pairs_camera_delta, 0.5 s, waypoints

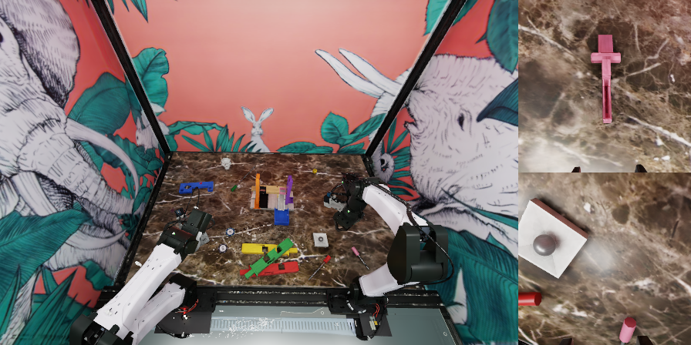R 326 214 830, -6 71 70, 81 -37 44, 38. L -249 245 790, -25 20 95, 86 -40 31, 32. Camera 874, 1 -64 -77

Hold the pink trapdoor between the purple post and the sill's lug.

R: position x=+34 y=+20 z=-14 rotation rx=-11.1 ry=+11.2 rz=-3.6 grip=+1 | L: position x=-2 y=+9 z=+1 rotation rx=-1.8 ry=-0.4 rz=+0.9 grip=+1
